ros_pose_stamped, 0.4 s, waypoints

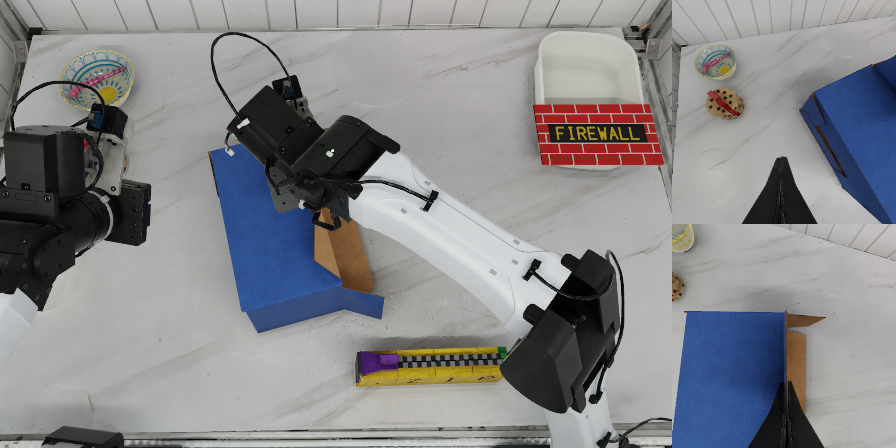R 362 40 175, 51 9 -86, 26 -96 6, 3. L 320 255 197, 62 -14 -77, -20 -98 2, 0. Camera -7 6 846, 40 0 -91, -1 -100 0
right_pose: {position: {x: 0.3621, y: 0.0401, z: 0.1747}, orientation: {x: -0.954, y: -0.134, z: -0.267, w: 0.007}}
right_gripper: {position: 0.0027}
left_pose: {position: {x: 0.3205, y: 0.2546, z: 0.1968}, orientation: {x: 0.937, y: -0.090, z: 0.335, w: 0.042}}
left_gripper: {position: 0.0000}

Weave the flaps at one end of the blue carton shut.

right_pose: {position: {x: 0.3517, y: 0.0518, z: 0.1609}, orientation: {x: -0.962, y: -0.096, z: -0.255, w: -0.017}}
right_gripper: {position: 0.0000}
left_pose: {position: {x: 0.3248, y: 0.2563, z: 0.1998}, orientation: {x: 0.937, y: -0.083, z: 0.336, w: 0.035}}
